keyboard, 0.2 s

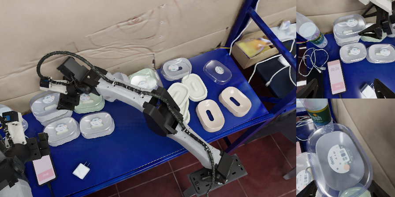R -336 803 416, -72 69 -1, -2 -1 100, 81. L -361 699 218, -15 75 64, 98 0 22, 91. Camera 922, 0 89 46, 100 0 0

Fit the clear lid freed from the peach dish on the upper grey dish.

R> d1 x6 L> x1
